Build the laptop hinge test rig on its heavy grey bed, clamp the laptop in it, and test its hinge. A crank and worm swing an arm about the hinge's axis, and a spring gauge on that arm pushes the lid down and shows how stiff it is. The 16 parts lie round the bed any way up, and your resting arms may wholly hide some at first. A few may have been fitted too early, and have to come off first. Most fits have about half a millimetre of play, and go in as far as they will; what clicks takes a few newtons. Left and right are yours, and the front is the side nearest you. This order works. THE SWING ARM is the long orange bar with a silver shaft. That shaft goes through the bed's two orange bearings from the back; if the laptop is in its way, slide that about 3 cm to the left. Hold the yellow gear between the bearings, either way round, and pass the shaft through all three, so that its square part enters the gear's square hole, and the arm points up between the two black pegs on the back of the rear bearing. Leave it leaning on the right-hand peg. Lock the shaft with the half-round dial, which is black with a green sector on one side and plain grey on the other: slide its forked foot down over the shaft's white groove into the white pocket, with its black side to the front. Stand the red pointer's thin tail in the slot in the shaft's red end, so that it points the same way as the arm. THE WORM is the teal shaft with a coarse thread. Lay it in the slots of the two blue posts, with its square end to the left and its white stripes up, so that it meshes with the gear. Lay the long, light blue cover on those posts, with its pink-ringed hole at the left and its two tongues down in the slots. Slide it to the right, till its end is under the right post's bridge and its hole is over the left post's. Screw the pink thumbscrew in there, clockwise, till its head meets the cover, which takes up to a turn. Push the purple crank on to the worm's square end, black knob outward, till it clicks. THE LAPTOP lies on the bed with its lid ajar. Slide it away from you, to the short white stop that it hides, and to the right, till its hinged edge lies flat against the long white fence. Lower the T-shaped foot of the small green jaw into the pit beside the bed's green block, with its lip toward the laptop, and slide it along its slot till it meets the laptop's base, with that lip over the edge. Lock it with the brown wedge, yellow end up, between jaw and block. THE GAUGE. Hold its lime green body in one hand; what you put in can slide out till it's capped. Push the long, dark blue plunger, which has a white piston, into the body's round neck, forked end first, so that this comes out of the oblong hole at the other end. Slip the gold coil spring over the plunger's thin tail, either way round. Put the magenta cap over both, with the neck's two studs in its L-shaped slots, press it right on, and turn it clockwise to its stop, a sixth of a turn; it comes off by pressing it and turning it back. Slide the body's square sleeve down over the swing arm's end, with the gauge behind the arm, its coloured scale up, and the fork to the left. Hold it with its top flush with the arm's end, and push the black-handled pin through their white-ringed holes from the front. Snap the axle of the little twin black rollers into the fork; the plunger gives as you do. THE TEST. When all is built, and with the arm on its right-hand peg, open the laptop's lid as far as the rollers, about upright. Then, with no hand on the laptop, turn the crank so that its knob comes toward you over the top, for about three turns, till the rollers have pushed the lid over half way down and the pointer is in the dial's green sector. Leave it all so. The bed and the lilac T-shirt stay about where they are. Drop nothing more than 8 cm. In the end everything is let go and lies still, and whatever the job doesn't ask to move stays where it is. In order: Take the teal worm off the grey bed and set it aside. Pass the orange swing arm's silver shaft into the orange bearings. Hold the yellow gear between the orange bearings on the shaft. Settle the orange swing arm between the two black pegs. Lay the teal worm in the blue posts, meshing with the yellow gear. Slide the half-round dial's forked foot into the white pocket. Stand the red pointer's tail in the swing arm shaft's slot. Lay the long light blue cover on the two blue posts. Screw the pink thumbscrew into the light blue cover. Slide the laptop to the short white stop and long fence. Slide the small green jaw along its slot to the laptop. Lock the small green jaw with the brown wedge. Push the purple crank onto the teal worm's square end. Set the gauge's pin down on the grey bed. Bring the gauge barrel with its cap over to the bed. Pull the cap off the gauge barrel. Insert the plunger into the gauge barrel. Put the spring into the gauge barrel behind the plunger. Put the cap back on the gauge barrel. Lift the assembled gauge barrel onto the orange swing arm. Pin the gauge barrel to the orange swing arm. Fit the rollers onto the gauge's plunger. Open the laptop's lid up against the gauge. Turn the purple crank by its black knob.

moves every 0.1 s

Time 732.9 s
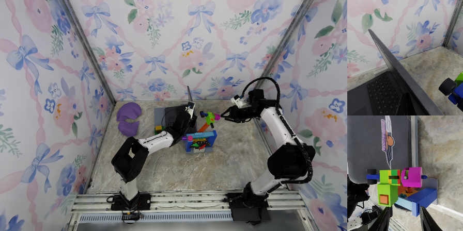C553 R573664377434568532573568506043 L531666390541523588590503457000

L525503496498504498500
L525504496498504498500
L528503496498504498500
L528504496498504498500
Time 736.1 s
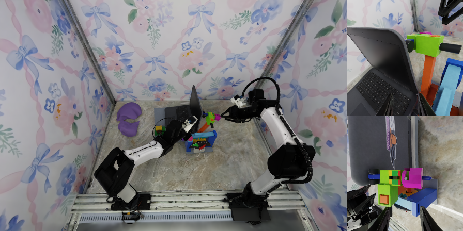C553 R573664377434568532573568506043 L528671368567529568562528427033

L445487483544525529500
L447491481547525528500
L449509483549522524500
L451523486551518521500
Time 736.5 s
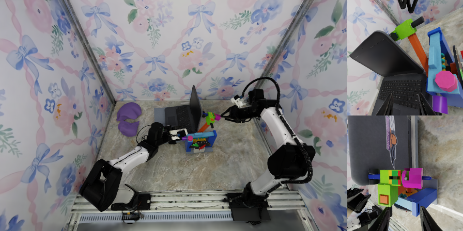C553 R573664377434568532573568506043 L514674360580525554527565429033

L460536491543513516500
L468538496536508512500
L476527503530503507500
L477518506526499505500
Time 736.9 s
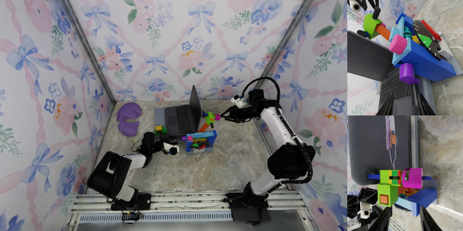C553 R573664377434568532573568506043 L508691354586523545507582444033

L479512510522496503500
L479513512519494503500
L485511514514493503500
L490507516511492502500
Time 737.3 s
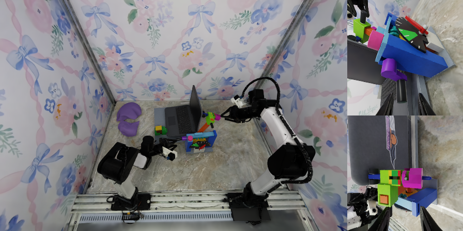C553 R573664377434568532573568506043 L507698353589520542502588453033

L491498518510491501500
L490495519508490501500
L489493518507489501500
L488493517506489501500
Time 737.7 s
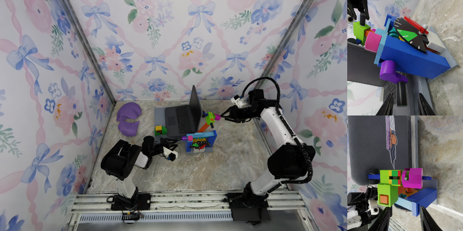C553 R573664377434568532573568506043 L509698353589518541502590456033

L486496517505488501500
L485497517504488502500
L485497517504488502500
L485498517503488502500
